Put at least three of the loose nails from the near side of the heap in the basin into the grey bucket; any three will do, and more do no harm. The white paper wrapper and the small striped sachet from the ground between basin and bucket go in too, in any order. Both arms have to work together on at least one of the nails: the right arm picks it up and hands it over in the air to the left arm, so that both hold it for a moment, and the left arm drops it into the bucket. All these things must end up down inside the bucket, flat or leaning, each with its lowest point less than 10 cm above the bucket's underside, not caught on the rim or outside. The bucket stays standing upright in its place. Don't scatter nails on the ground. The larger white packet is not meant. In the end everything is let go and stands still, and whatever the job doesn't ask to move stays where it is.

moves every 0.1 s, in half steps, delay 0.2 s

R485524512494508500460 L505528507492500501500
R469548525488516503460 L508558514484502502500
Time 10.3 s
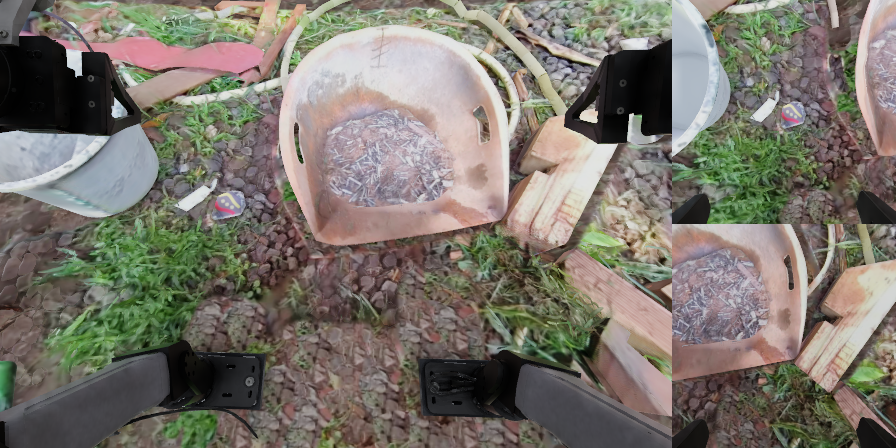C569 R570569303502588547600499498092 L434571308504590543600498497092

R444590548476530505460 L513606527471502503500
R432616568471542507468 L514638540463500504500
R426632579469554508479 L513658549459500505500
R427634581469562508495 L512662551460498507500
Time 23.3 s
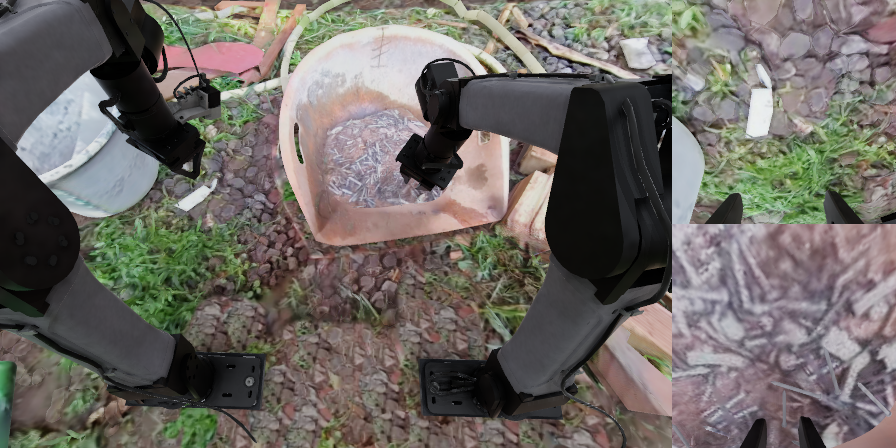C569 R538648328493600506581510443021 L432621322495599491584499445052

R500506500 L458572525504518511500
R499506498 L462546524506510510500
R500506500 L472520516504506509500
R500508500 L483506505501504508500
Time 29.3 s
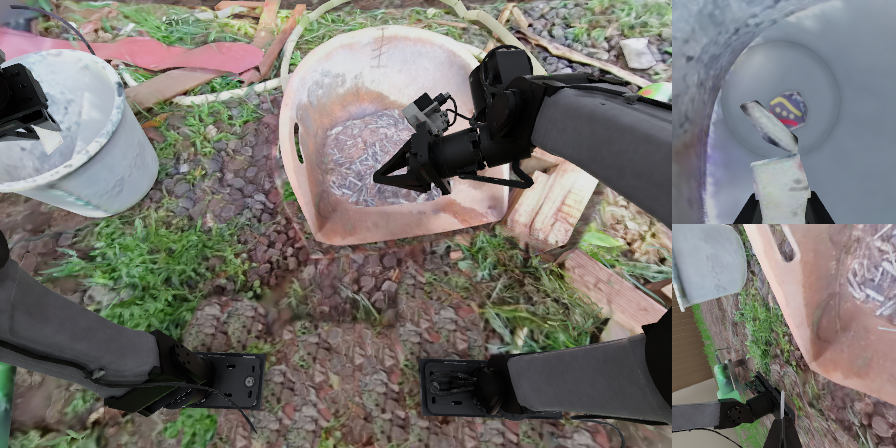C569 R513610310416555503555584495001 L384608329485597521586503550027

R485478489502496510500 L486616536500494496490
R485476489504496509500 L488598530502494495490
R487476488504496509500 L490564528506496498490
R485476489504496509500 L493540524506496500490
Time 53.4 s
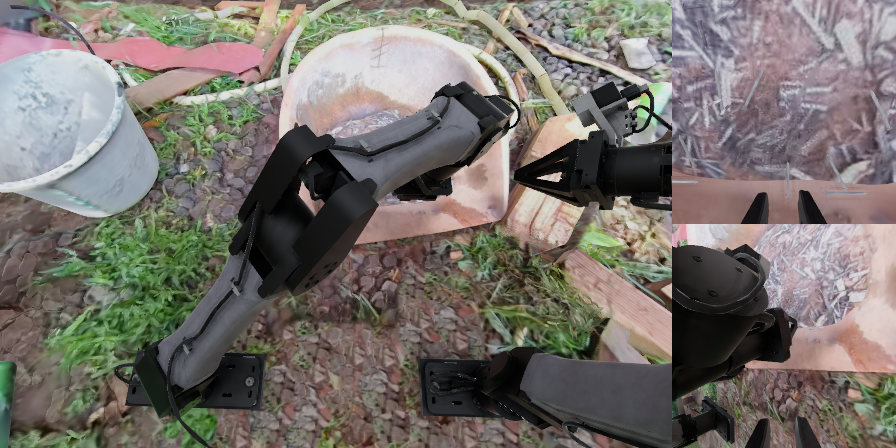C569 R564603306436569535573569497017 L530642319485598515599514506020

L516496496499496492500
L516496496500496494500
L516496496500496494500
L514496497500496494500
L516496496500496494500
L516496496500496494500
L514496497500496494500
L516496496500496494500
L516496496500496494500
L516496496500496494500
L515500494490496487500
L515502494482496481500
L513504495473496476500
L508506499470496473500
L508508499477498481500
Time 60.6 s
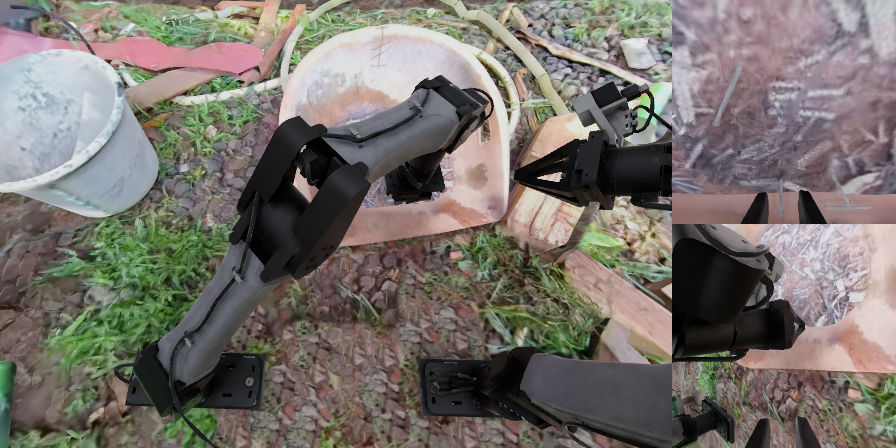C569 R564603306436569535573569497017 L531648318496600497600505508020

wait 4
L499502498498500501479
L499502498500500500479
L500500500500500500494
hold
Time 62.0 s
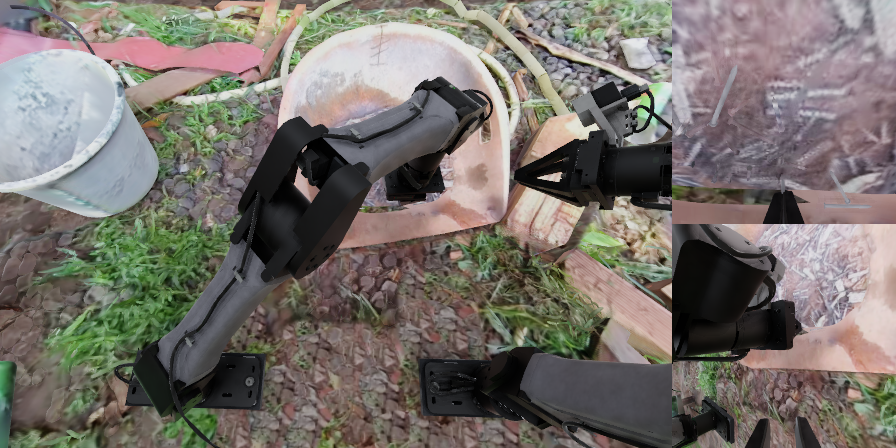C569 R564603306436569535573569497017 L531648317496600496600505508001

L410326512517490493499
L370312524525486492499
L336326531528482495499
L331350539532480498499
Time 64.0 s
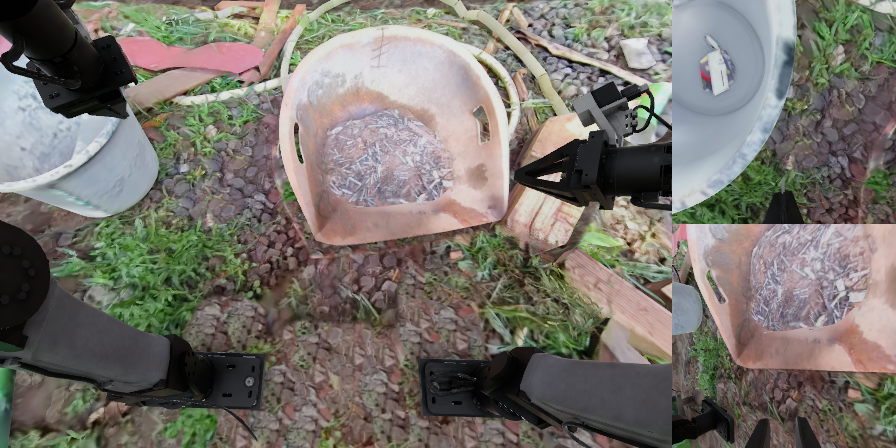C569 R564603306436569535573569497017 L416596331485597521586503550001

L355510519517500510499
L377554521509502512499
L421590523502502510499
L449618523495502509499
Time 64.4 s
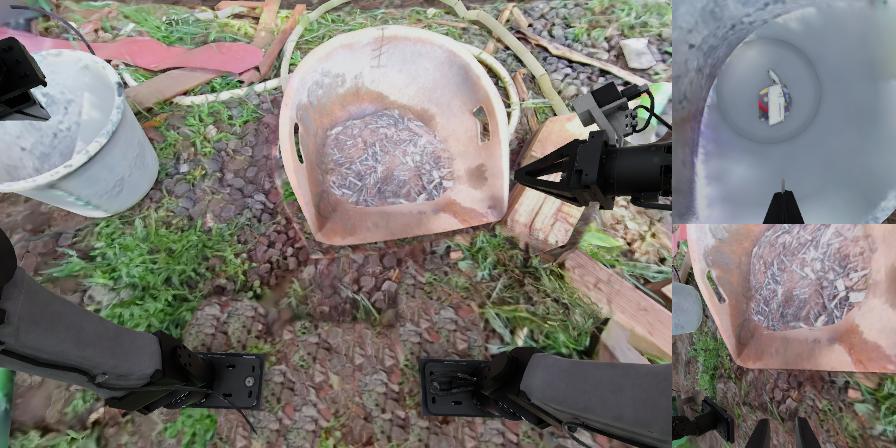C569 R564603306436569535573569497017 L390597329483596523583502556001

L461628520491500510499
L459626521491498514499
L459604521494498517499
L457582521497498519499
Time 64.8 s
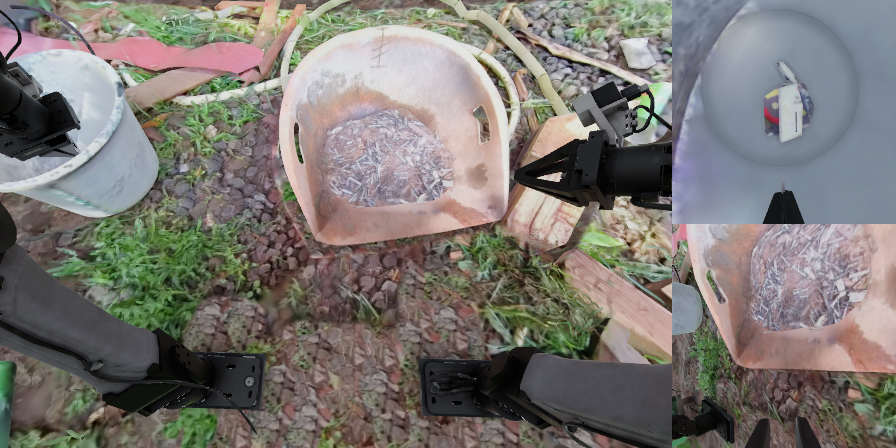C569 R564603306436569535573569497017 L385622329488599512584504554001

L459546521502498521499
L461522520504498520499
L467494515506498519499
L469480514507498519499
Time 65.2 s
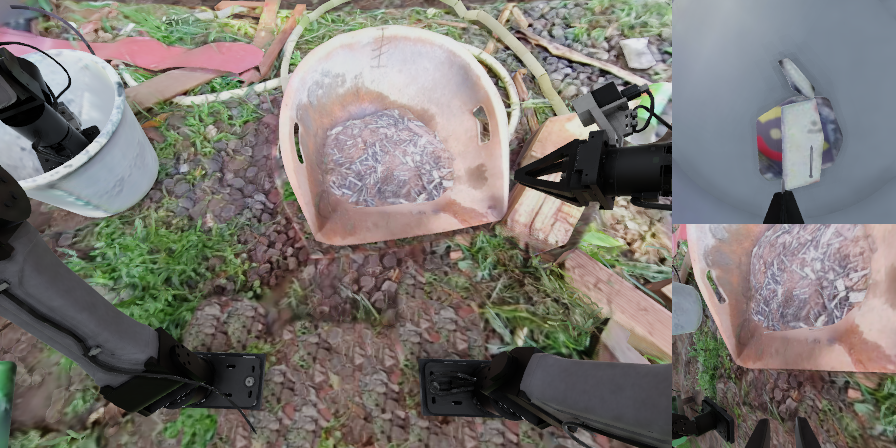C569 R564603306436569535573569497017 L383641329488599504584508554001

L472472511507498517499
L475472508506498515499
L477472507506498515499
L478472509506498515499
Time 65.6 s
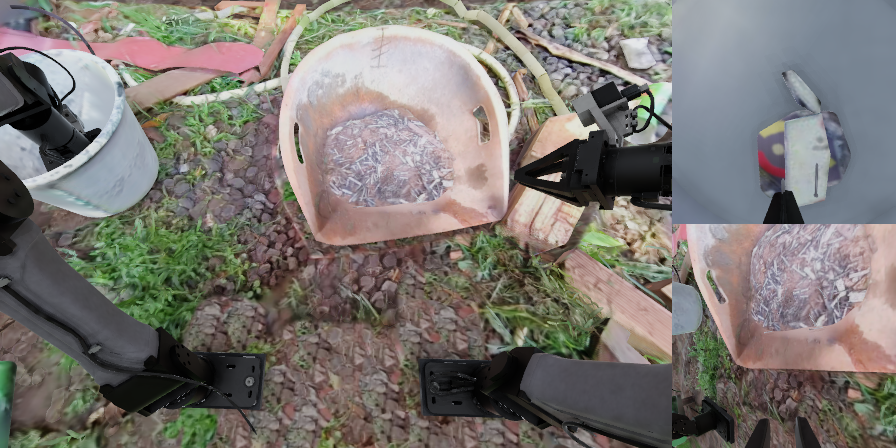C569 R564603306436569535573569497017 L382643330487599505584509554001

L478472509506498515499
L477472507506498515499
L477472507506498515499
L479472506506498515499
L479474506504498516499
L479472506504498516499
L479472506505498513499
L479472506505498513499
L479472506505498513499
L479472506505498513520
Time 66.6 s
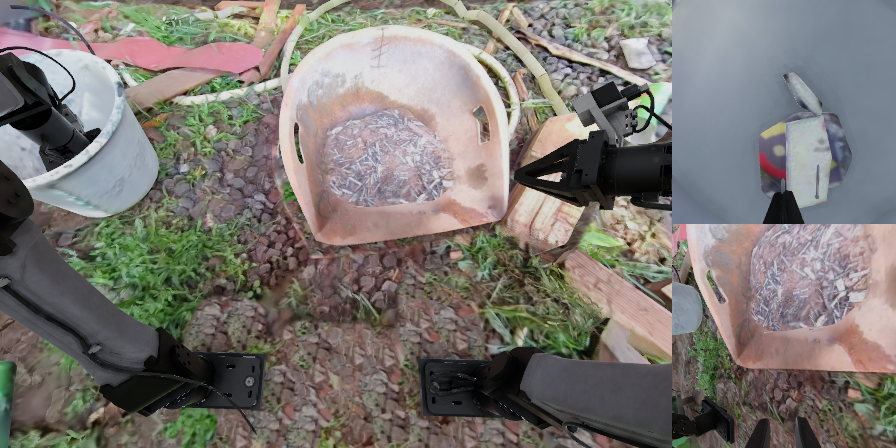C569 R564603306436569535573569497017 L382643330486599505584509554001

L480472508505498513520
L481472507505498513514
L481472507505498513500
L479472506505498513500
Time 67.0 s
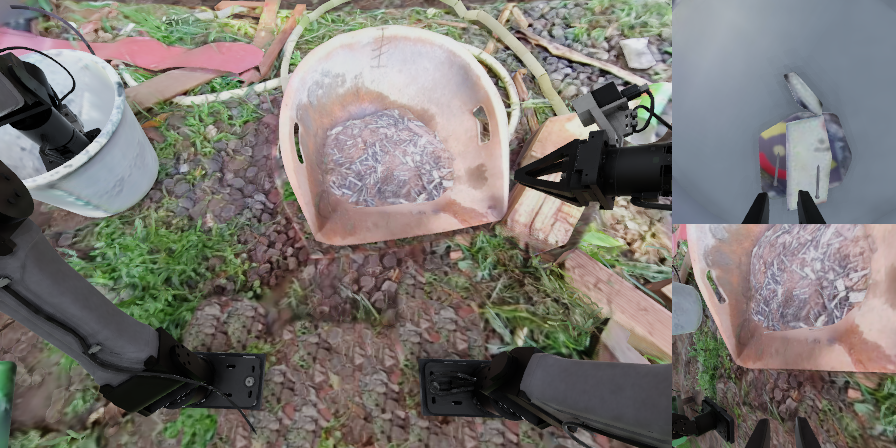C569 R564603306436569535573569497017 L382643330486599505584509554020

L479472506505498513500
L481444507510498513500
L486416508514498514500
L490362508523500515500
L494310513532500515500
L497260514540502519500
L500238517546502518500
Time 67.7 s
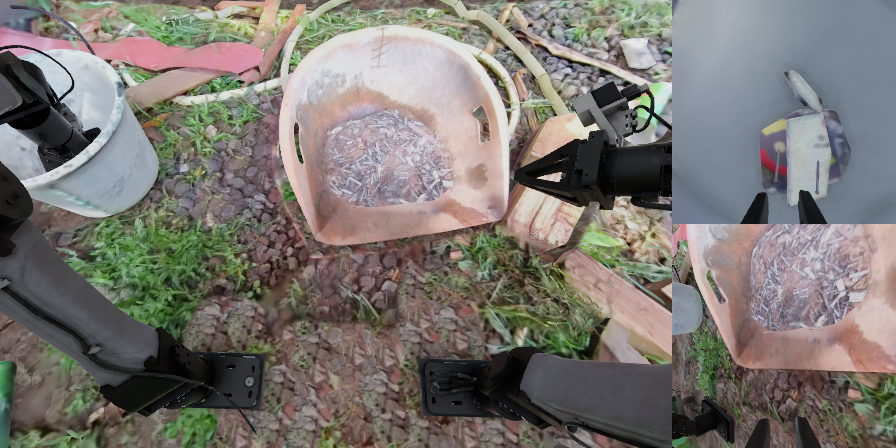C569 R564603306436569535573569497017 L382640330486599505584509554020

L520244512545504515500
L540266499539504511500
L587310491528506506500
L624344487521506505500
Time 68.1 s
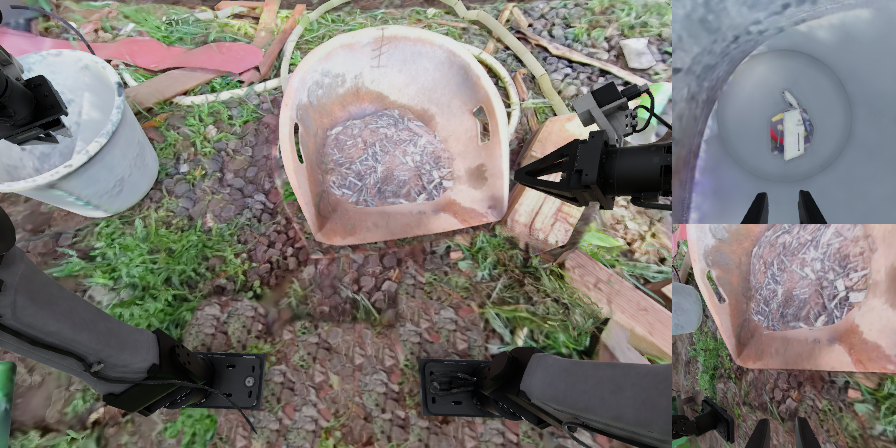C569 R564603306436569535573569497017 L382610334481595523584504554020

L662386490516508502500
L669414487514502503500
L662442479512498502500
L652464470508494503500
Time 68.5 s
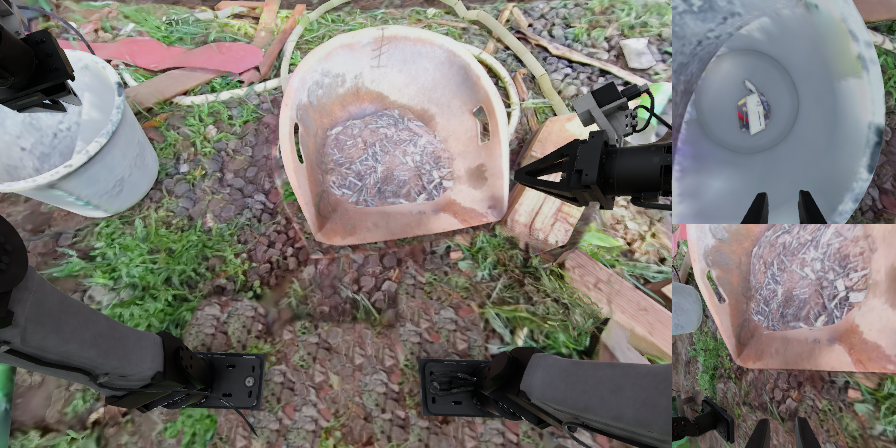C569 R564603306436569535573569497017 L403595335485595529589501545020

L638480469506492504500
L635486470507490506500
L631492472509490505500
L627494473510492504500
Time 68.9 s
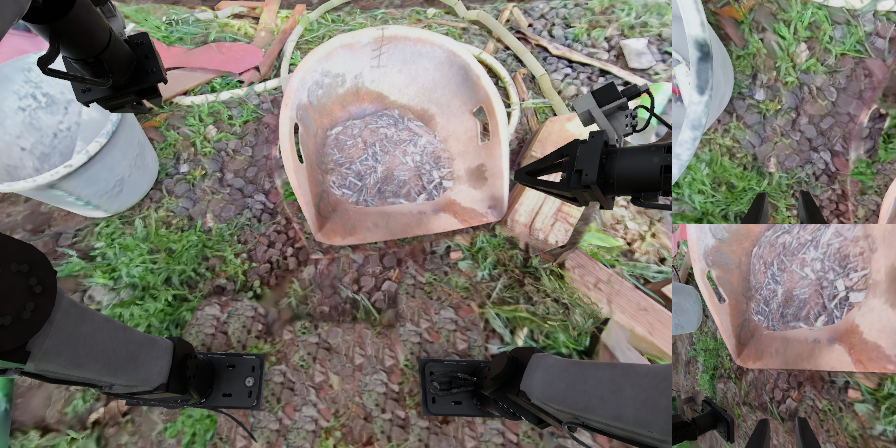C569 R564603306436569535573569497017 L430597334490596526593500538020

L623504475512492502500
L622512482511494500500
L623522490511494500500
L627532499510496498500
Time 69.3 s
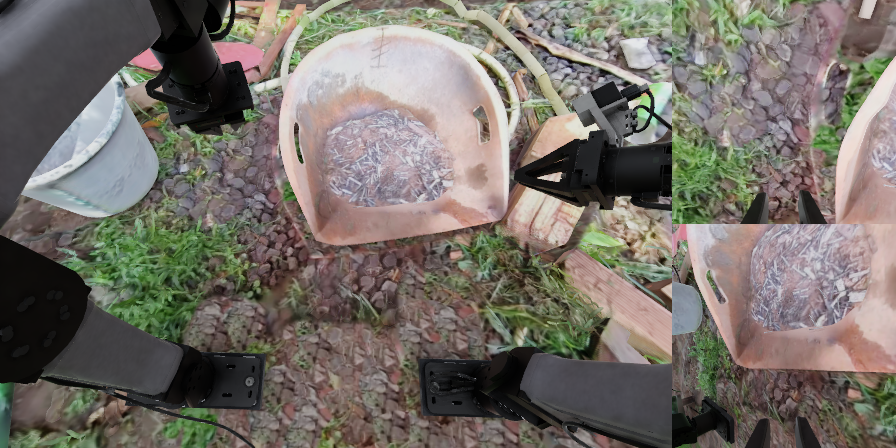C569 R564603306436569535573569497017 L459604328491598520595502530020

L627542501508496499500
L633544503507498497500
L636538506509498494500
L643528512512498491500
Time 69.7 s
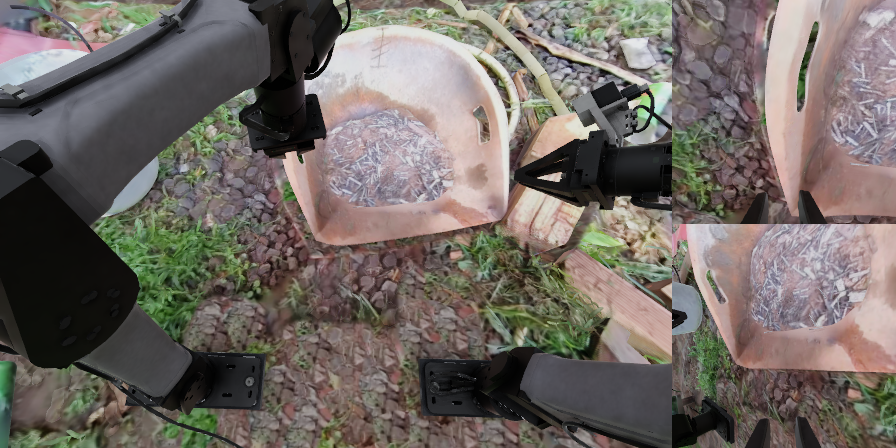C569 R564603306436569535573569497017 L480613324493599515597503524020

L638530518515498488500
L630540517512498487500
L589552518512494487500
L556556523513492489500
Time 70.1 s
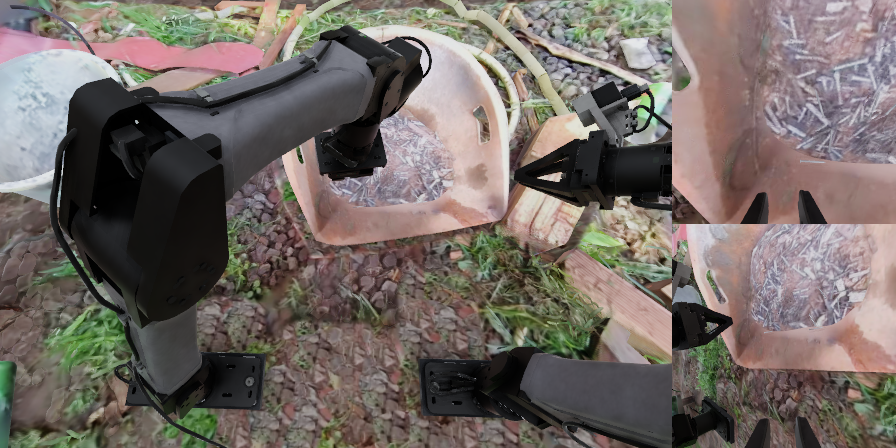C569 R564603306436569535573569497017 L504628320492599511598506517020

L530534527515490488500
L514522525515490490500
L511502522513492490500
L509488522514492492500
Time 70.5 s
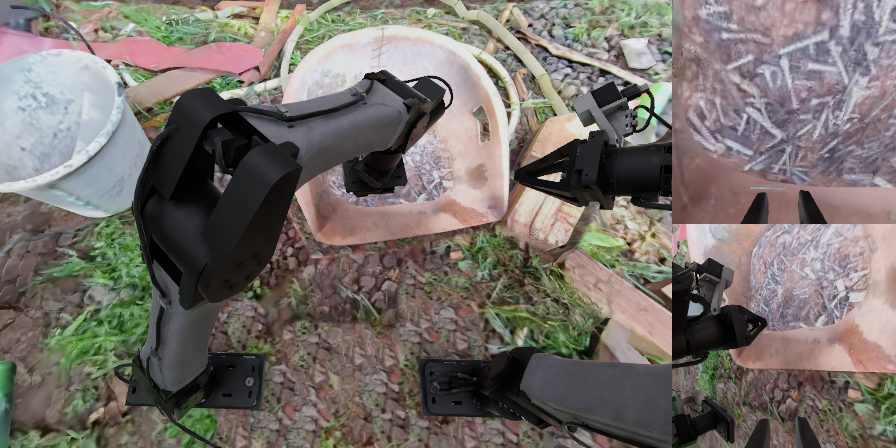C569 R564603306436569535573569497017 L513641320494599510599505516020

L509480522512492493500
L507480519510494494500
L504480516510494494500
L504480516511494496500
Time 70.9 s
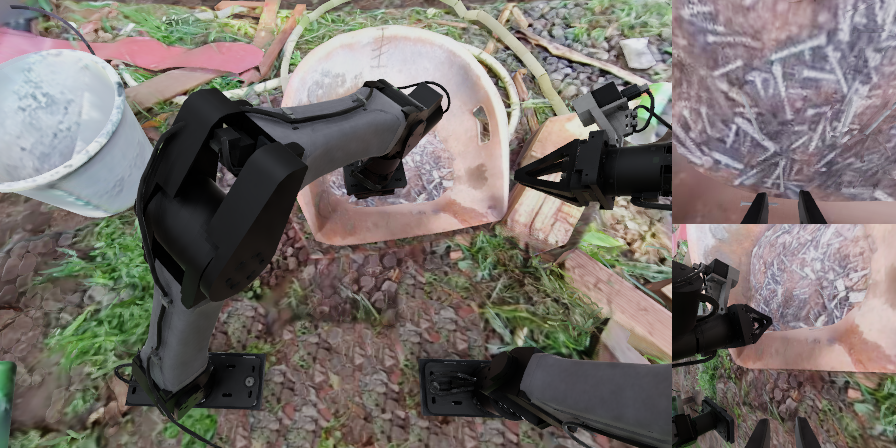C569 R564603306436569535573569497017 L513643320495599512599503516020

L503478514509494496500
L501478514509494496500
L503478514509494496500
L503478514509494496500
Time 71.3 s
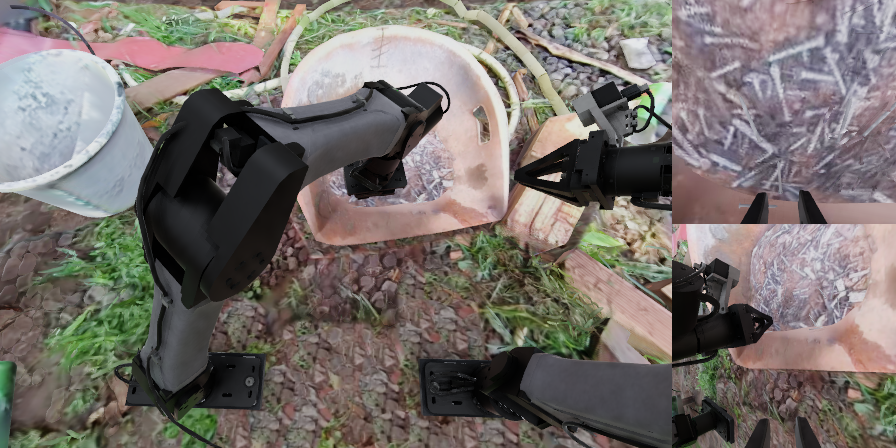C569 R564603306436569535573569497017 L514643321495599512599503516020

L501478514509494496500
L501478514509494496500
L503478514509494496500
L500490515506494500500
L498502516503494503500
L497506514504494505500
L498500516505494502500
L498494516507494502500
L498494516507494502500
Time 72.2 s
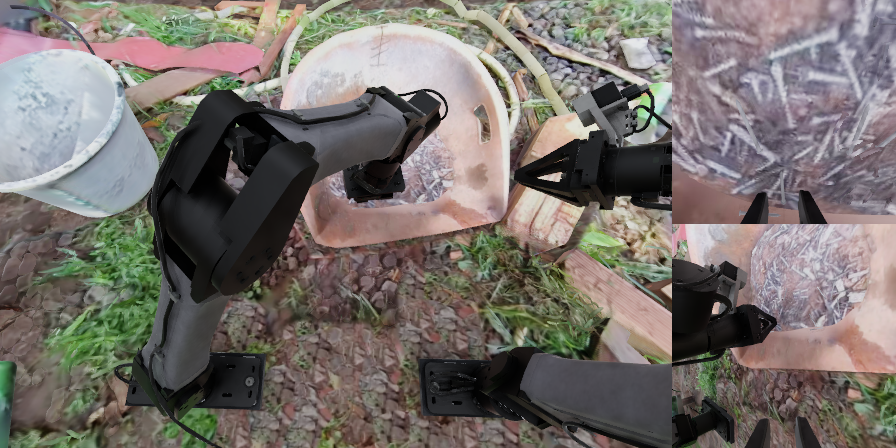C569 R564603306436569535573569497017 L513647320493599510599505516020

L498496516505494502500
L498498516505494502500
L498498516505494502500
L498498516507494502500
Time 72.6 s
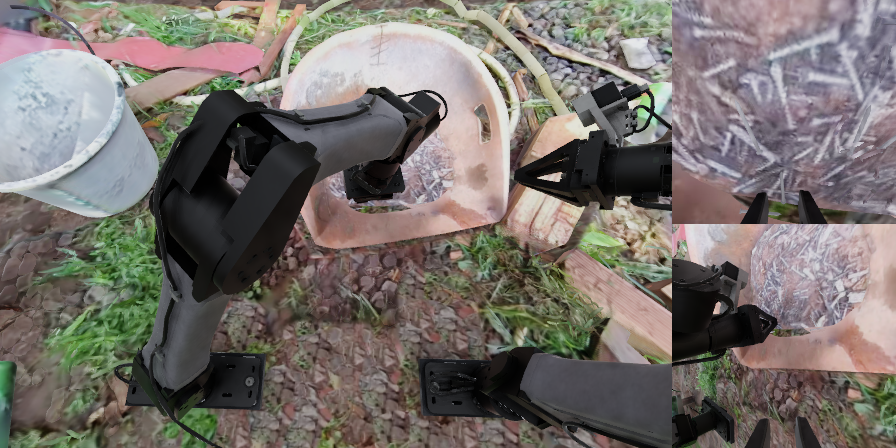C569 R564603306436569535573569497017 L513647320493599509599506516020

L498496516507494502500
L498494516507494502500
L498492516507494502500
L498492518507494502500
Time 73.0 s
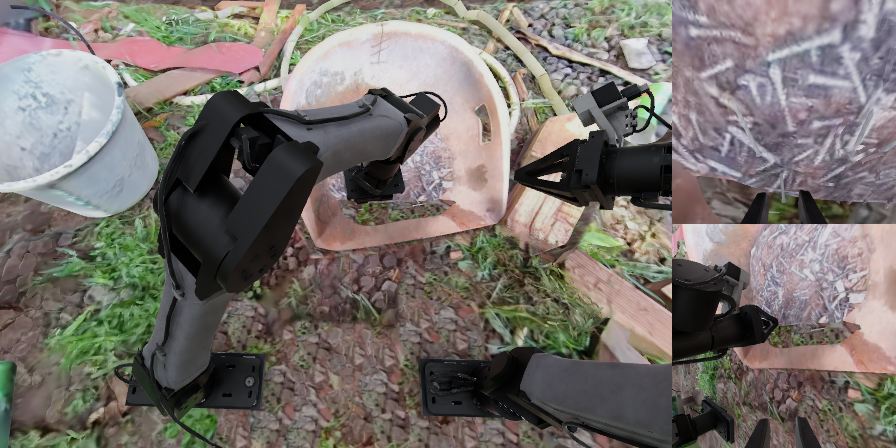C569 R564603306436569535573569497017 L513648320492599508599506516020

L498492518507494502500
L498492516507494502500
L498492518509494501500
L498492518509494501500
L498492518509494501500
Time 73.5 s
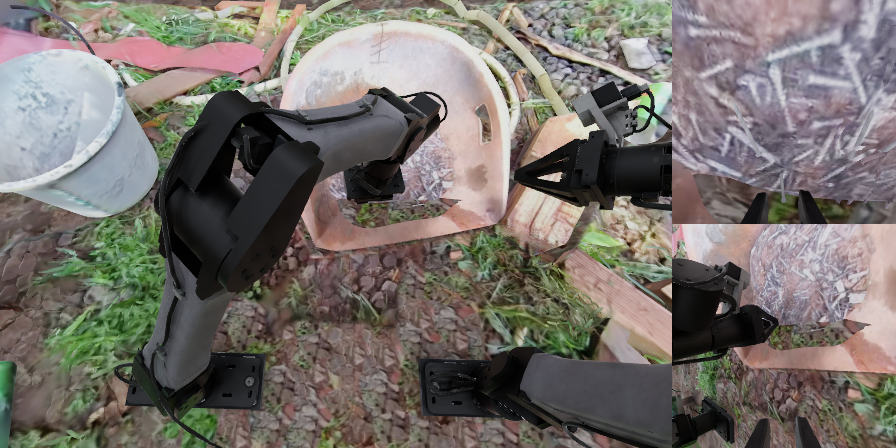C569 R564603306436569535573569497017 L513648320492599508599506516020

L498492518509494501500
L498492516509494501500
L498492516509494501479
L498492516509494501479
L493492514506496504494
L493492514506496504500
L493492514506496504500
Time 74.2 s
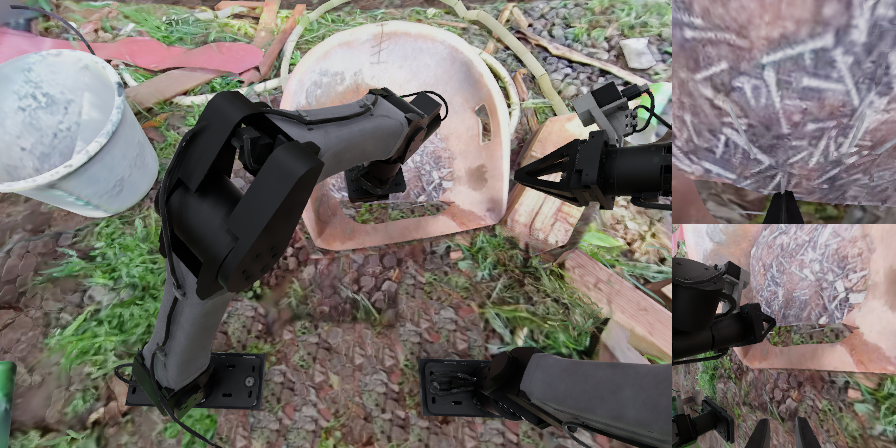C569 R564603306436569535573569497017 L514648320493599509598505517001

L492494512506496504500
L492494512506496504499
L492494512506496504499
L492494512506496504499
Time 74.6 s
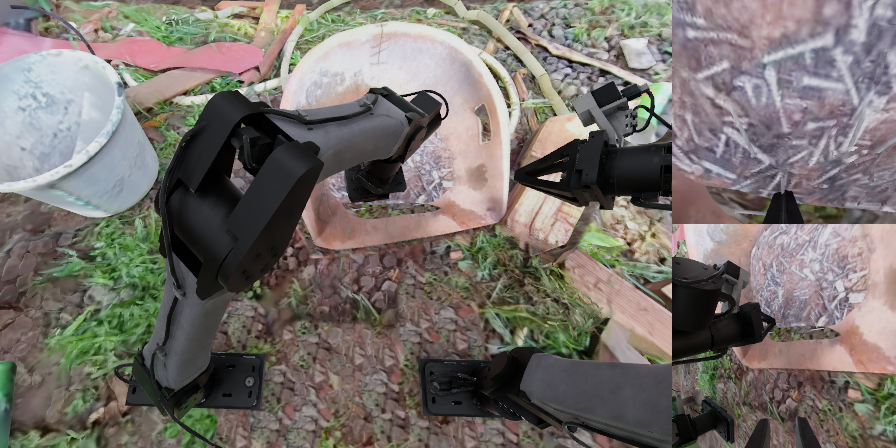C569 R564603306436569535573569497017 L514647320493599509598505517001

L492494512506496504499
L492494512506498504499
L492494512506498504499
L492496512505498502499
L492496512505498502499
L492496512506498504499
L492496512506498504499
L492496512505498502499
L492496512505498502499
L492496512505498502499
L492492512506498504499
L492486512506498504499
L492480512505498502499
L494474511505498502499
L493446509
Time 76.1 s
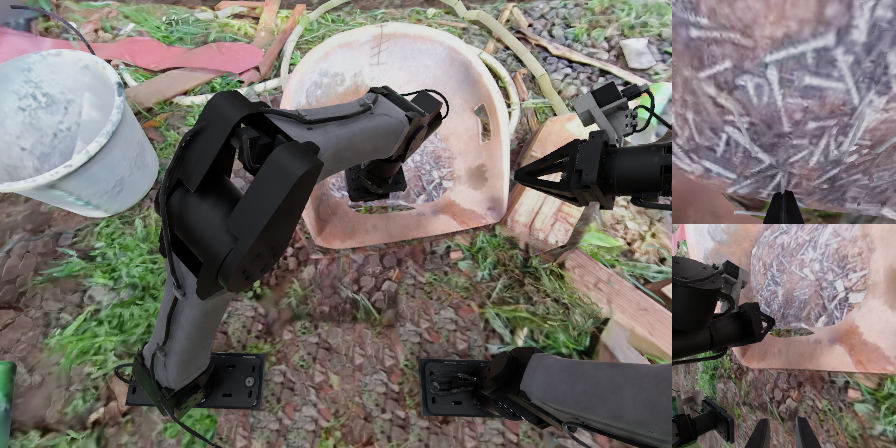C569 R564603306436569535573569497017 L514647320493599509598505518001

L493420509
L471378509505496502499
L447344506507494502499
L399336506509492501499
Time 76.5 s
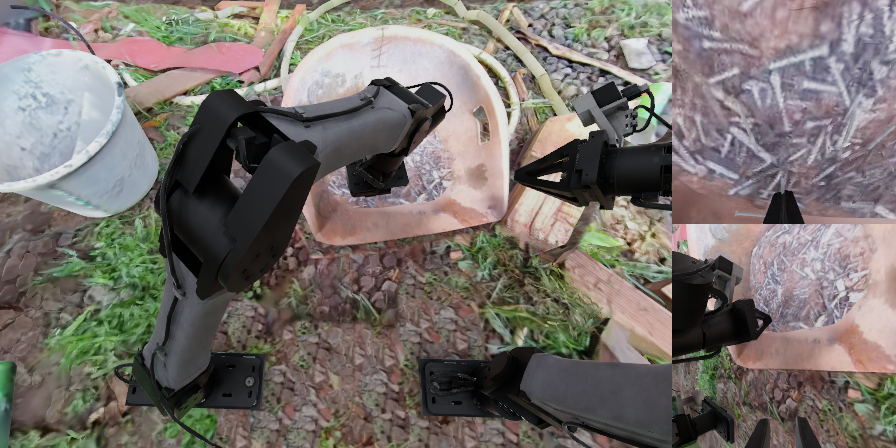C569 R564603306436569535573569497017 L514643322492599511598506519001

L366330508514490499499
L344340508518490497499
L332366500516492502499
L337388496514494503499
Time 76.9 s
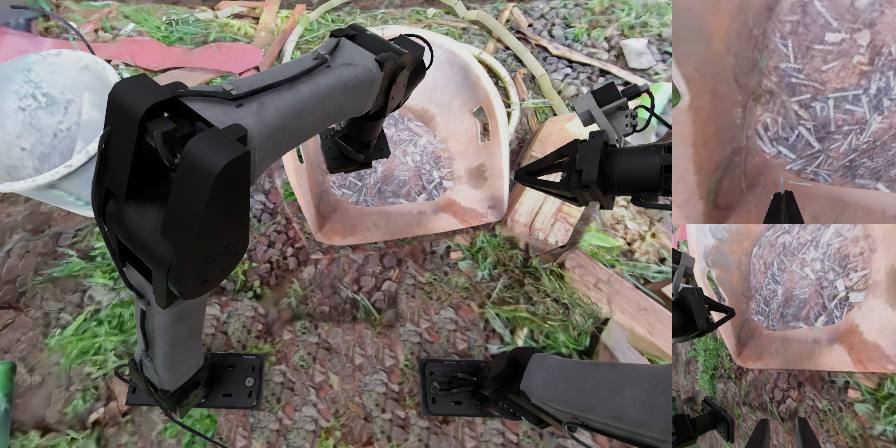C569 R564603306436569535573569497017 L500626326490599514596506527001

L341398496512496504499
L343398495515498505499
L345392495517498504499
L346394492517500504499
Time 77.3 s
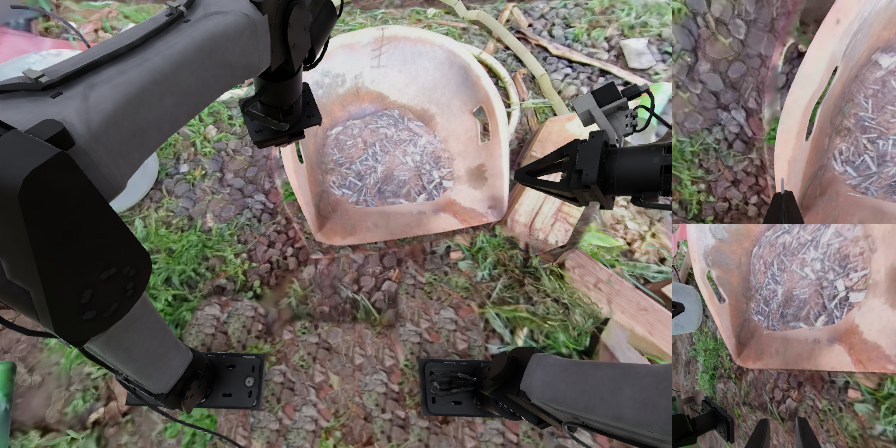C569 R564603306436569535573569497017 L473612330487597519592505538001

L346396492517500504499
L348400491517502504499
L352398496519502505499
L355398497521504505499
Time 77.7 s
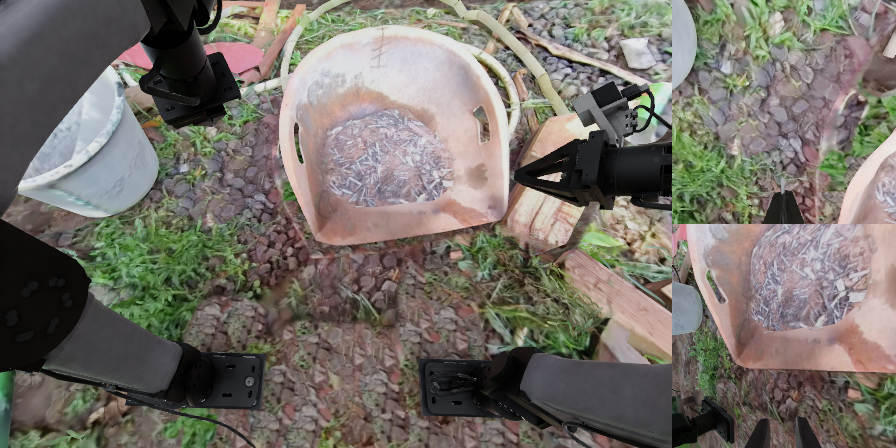C569 R564603306436569535573569497017 L446603332483596522588505547001

L357400497522508502499
L358414494522510500499
L360430495521512498499
L368462499516514498499
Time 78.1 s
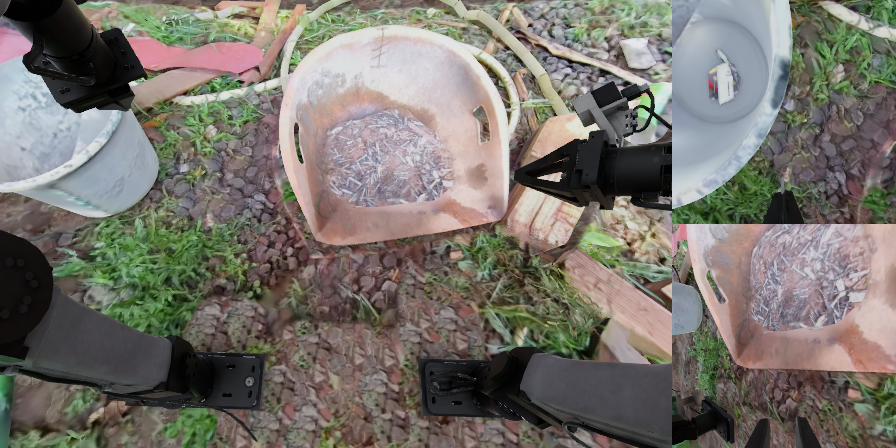C569 R564603306436569535573569497017 L420595333477594524584506554001

L373490510513516495499
L403540521509518490499
L427570533510520487499
L472600537507522486499
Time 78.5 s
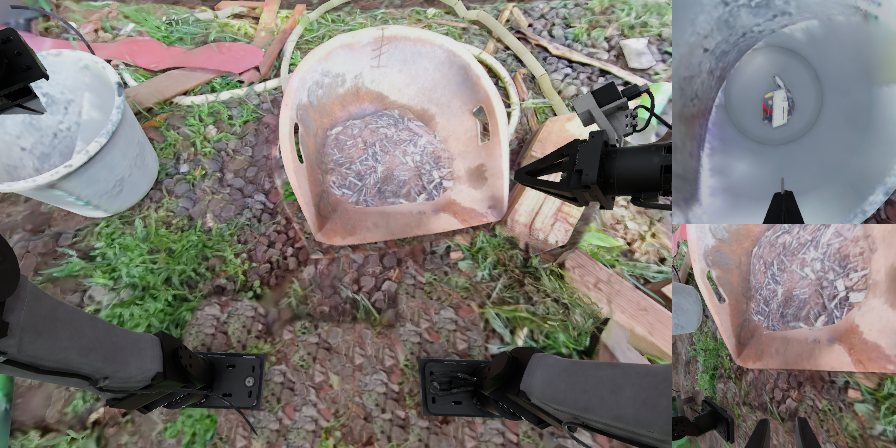C569 R564603306436569535573569497017 L390594329477594524580505559001

L500626537504520483499
L513638538503518481499
L512636541505516481499
L508612542509512484499
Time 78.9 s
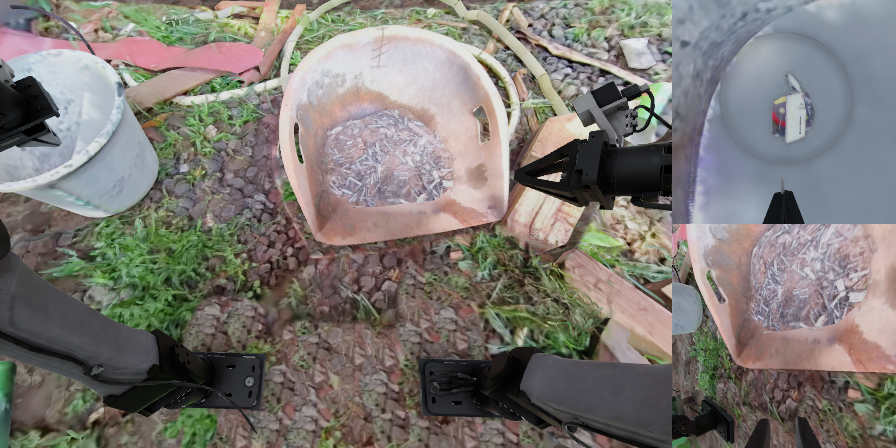C569 R564603306436569535573569497017 L383611329484597519582503557001

L505590541510510487499
L504554537513510490499
L506530532514508492499
L508506525515508494499
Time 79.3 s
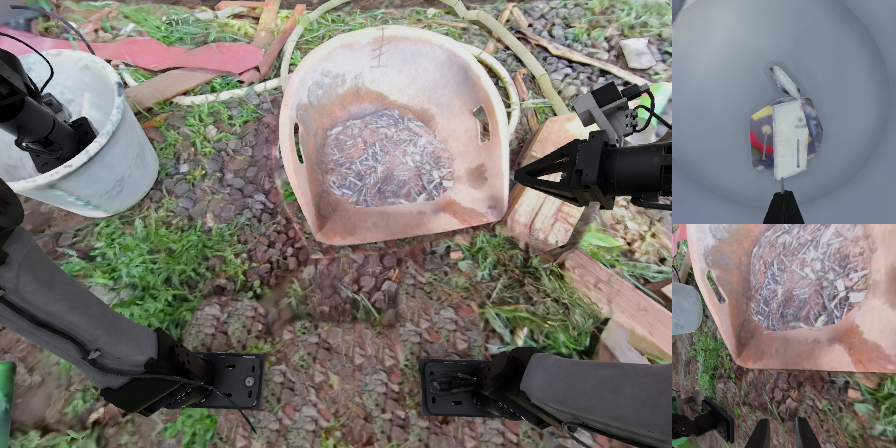C569 R564603306436569535573569497017 L384637331494599511583499555001

L510492520515508494499
L511488517513508495499
L512488515512508493499
L512488515512508493499
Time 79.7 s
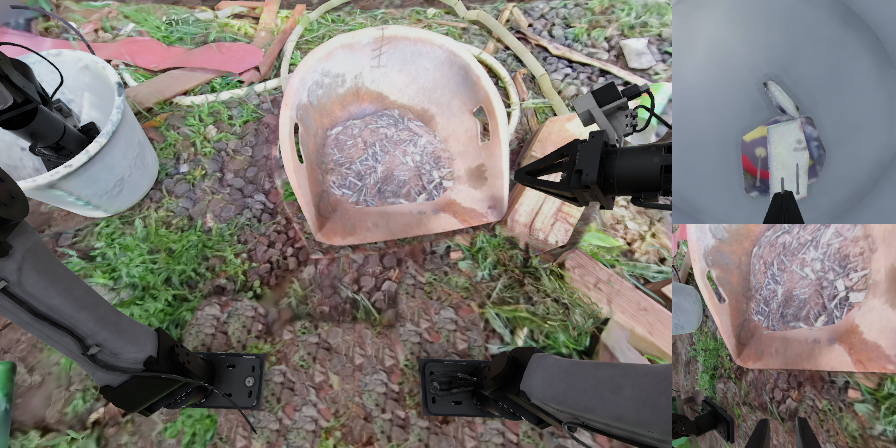C569 R564603306436569535573569497017 L383641333494599512584498555001

L511488513510508494499
L511488513510508494499
L511488513510508494499
L511488513510508494499
L511488513510508494499
L511488513510508494499
L511488511511506496499
L507488508507504497499
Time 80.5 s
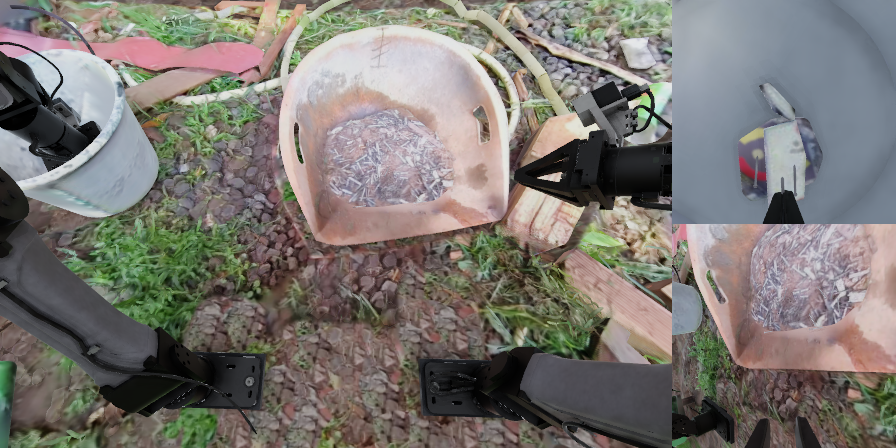C569 R564603306436569535573569497017 L383641333495599513584497554001

L504486505506502500499
L500482506506502500499
L500480506507502502499
L500482504
